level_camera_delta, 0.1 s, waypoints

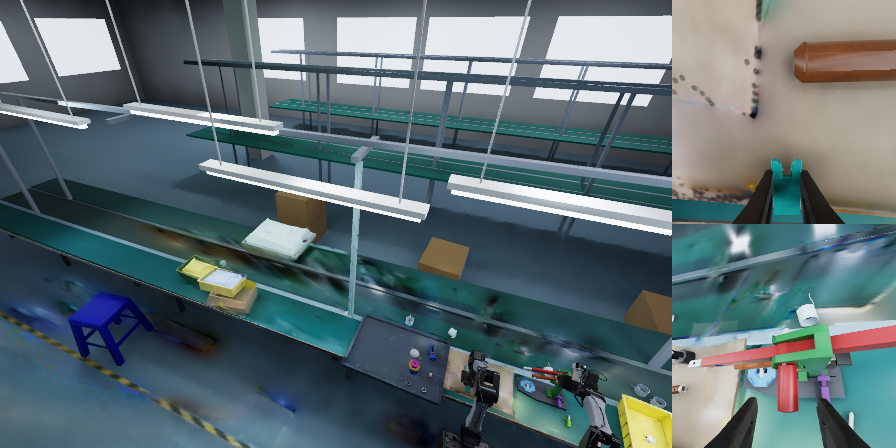R 1162 1533 912, 15 68 72, 90 21 -39, 49. L 747 1722 1002, 7 99 14, 95 -2 -32, 21. Camera 1754, 0 54 84, 100 0 0

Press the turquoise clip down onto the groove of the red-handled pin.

R495495491501500500501 L508479506505495491479
